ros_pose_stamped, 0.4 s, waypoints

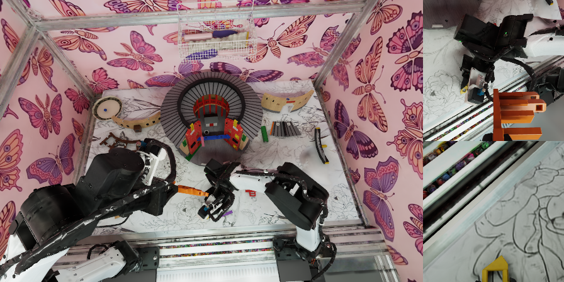R 135 21 14, -51 49 -71, 71 71 -2, 18. L 152 99 367, 29 -56 -78, -35 -82 46, 5. Camera 25 7 869, 44 -2 -90, -6 -100 -1
right_pose: {position: {x: 0.1353, y: 0.0208, z: 0.0143}, orientation: {x: -0.357, y: -0.853, z: -0.136, w: 0.355}}
right_gripper: {position: 0.0180}
left_pose: {position: {x: 0.1517, y: 0.0986, z: 0.3672}, orientation: {x: 0.933, y: -0.133, z: 0.193, w: 0.273}}
left_gripper: {position: 0.0054}

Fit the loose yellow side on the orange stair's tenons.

right_pose: {position: {x: 0.1381, y: 0.0241, z: 0.0604}, orientation: {x: -0.351, y: -0.856, z: -0.143, w: 0.353}}
right_gripper: {position: 0.0000}
left_pose: {position: {x: 0.1519, y: 0.0987, z: 0.3666}, orientation: {x: 0.932, y: -0.135, z: 0.195, w: 0.274}}
left_gripper: {position: 0.0000}
